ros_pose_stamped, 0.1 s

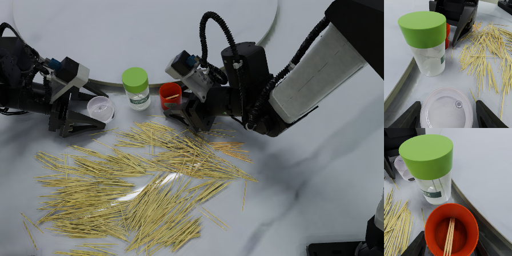R 325 -5 16, 37 80 -48, 91 -42 -1, 57. L 309 147 16, 1 -92 -40, -100 -2 3, 68. Camera -62 -12 531, 53 -4 -85, -5 -100 2
right_pose: {position: {x: 0.3246, y: -0.0047, z: 0.0161}, orientation: {x: -0.727, y: -0.460, z: -0.427, w: 0.278}}
right_gripper: {position: 0.0570}
left_pose: {position: {x: 0.3087, y: 0.1471, z: 0.0163}, orientation: {x: 0.604, y: -0.578, z: 0.383, w: 0.394}}
left_gripper: {position: 0.0676}

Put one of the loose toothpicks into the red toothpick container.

right_pose: {position: {x: 0.3189, y: -0.0168, z: 0.0571}, orientation: {x: -0.716, y: -0.464, z: -0.440, w: 0.279}}
right_gripper: {position: 0.0595}
left_pose: {position: {x: 0.3118, y: 0.1580, z: 0.0559}, orientation: {x: 0.586, y: -0.595, z: 0.429, w: 0.346}}
left_gripper: {position: 0.0724}
